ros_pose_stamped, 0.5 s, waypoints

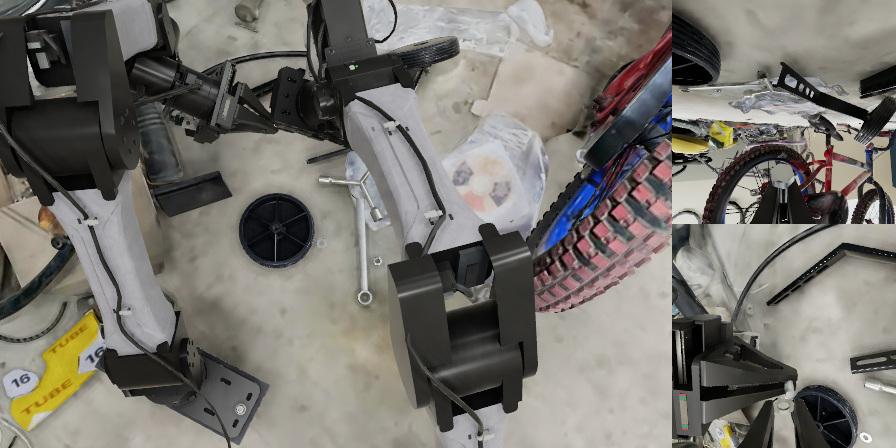R 358 224 165, 2 57 -82, 34 -78 -53, 16. L 349 251 122, 22 -81 -54, 96 28 -3, 7. Camera 90 17 851, 23 11 -97, 45 -89 0
right_pose: {position: {x: 0.3579, y: 0.2241, z: 0.1653}, orientation: {x: -0.941, y: -0.163, z: -0.062, w: 0.291}}
right_gripper: {position: 0.0159}
left_pose: {position: {x: 0.3487, y: 0.2511, z: 0.1219}, orientation: {x: 0.519, y: 0.706, z: -0.298, w: 0.378}}
left_gripper: {position: 0.0070}

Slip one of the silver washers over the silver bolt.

right_gripper: {position: 0.0104}
left_pose: {position: {x: 0.3531, y: 0.2503, z: 0.1335}, orientation: {x: 0.520, y: 0.709, z: -0.288, w: 0.380}}
left_gripper: {position: 0.0000}
